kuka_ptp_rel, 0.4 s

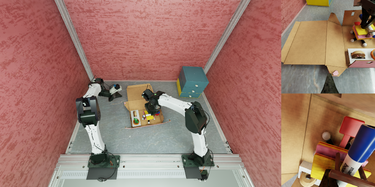R joints 43 120 98 -58 0 103, 328 -2 76, 13 12 -98, -86 -48 -17, 0. L joints 9 118 96 -61 57 86, 433 230 150, 19 -82 -54, -98 -19 -6, 0. Camera -130 85 869, 64 -2 -77, -1 -100 2

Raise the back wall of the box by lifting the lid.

L: PTP_REL {A1 -0.51, A2 9.30, A3 2.84, A4 6.23, A5 3.62, A6 -0.58}
